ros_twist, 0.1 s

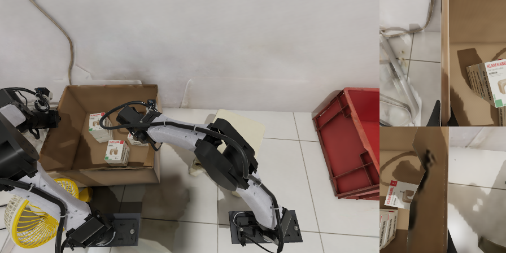R 352 120 187, 52 -1 -86, 1 -100 2, 5. L 408 519 193, 55 0 -83, 1 -100 0, 5. Camera -20 2 882, 49 -2 -87, -2 -100 1

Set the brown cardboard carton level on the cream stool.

right_twist: {linear: {x: 0.000, y: 0.000, z: 0.000}, angular: {x: 0.00, y: 0.00, z: 0.00}}
right_gripper: {position: 0.000}
left_twist: {linear: {x: -0.003, y: -0.005, z: -0.001}, angular: {x: 0.00, y: 0.00, z: 0.00}}
left_gripper: {position: 0.000}
